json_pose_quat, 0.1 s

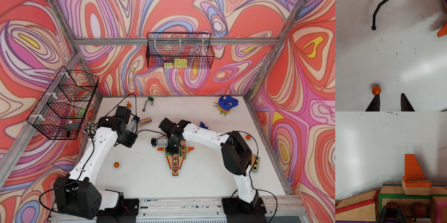R 263 56 66, -1 25 -97, 100 -4 -2, 13. L 267 255 175, 24 -5 -97, -43 -90 -6, 27. Camera -116 69 891, 63 -1 -78, -1 -100 0
{"right": {"position": [0.263, 0.056, 0.066], "rotation": [0.094, -0.717, -0.686, -0.081], "gripper": 0.013}, "left": {"position": [0.267, 0.255, 0.175], "rotation": [0.003, -0.967, 0.225, -0.122], "gripper": 0.027}}

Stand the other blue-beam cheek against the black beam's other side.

{"right": {"position": [0.261, 0.057, 0.067], "rotation": [0.107, -0.714, -0.685, -0.098], "gripper": 0.000}, "left": {"position": [0.267, 0.256, 0.175]}}
